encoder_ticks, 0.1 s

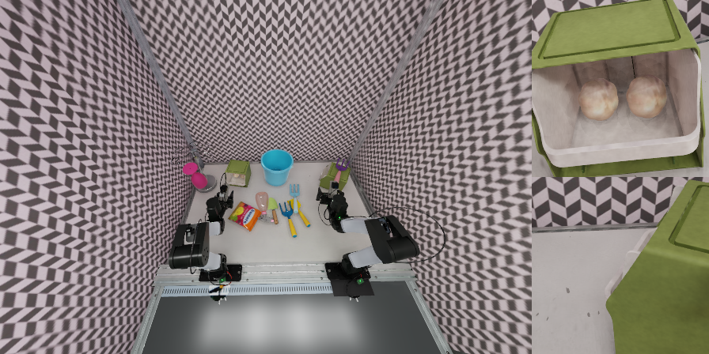R joints 10 85 21 52 16 2, 391 -281 130, 97 -11 -21, -10 -99 3, 93. L joints 5 83 19 53 14 11, 387 297 136, 97 -16 -20, -19 -97 -13, 43. Camera -122 75 875, 64 0 -77, -1 -100 -2
2165,3017,2287,2641,2235,2069,93,2106,2991,2268,2651,2205,2172,43

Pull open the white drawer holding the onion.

2223,3003,2388,2434,2365,2105,93,2137,2961,2358,2445,2296,2352,42
